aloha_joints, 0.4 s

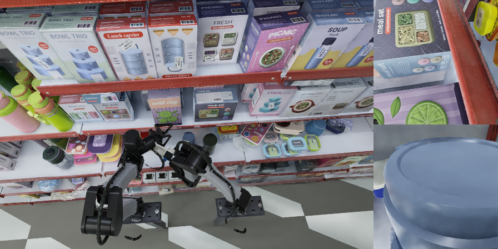R joints 55 145 42 76 64 23, 340 -12 153, 96 -19 -20, -19 -98 1, 92. L joints -7 71 24 34 47 103, 311 68 382, 57 -81 -16, -5 16 -99, 93. Camera -119 -1 1181, 50 -1 -87, -5 -100 -2
[-0.124, 1.247, 0.414, 0.590, 0.819, 1.801, 1.00, 0.953, 2.526, 0.740, 1.332, 1.109, 0.409, 0.99]

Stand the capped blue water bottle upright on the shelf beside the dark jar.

[-0.124, 1.247, 0.414, 0.588, 0.819, 1.802, 1.00, 1.130, 2.399, 0.662, 0.963, 1.295, 0.717, 1.00]
